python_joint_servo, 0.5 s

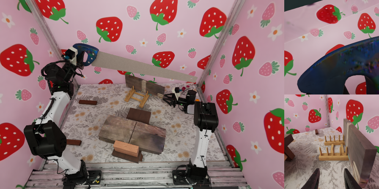R joints -7 131 72 43 -76 -10, 498 -206 128, 37 93 -4, 93 -37 -8, 43. L joints 8 98 90 37 32 18, 500 293 519, 81 -41 42, -17 -85 -50, 27. Camera -122 -29 871, 66 0 -75, 0 -100 0
right.servo_j([-0.122, 2.279, 1.256, 0.759, -1.323, -0.169])
right.gripper.move(0.043)
left.servo_j([0.137, 1.706, 1.574, 0.643, 0.554, 0.307])
left.gripper.move(0.027)

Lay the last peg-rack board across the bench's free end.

right.servo_j([-0.161, 2.474, 1.528, 0.842, -1.298, -0.084])
right.gripper.move(0.042)
left.gripper.move(0.000)
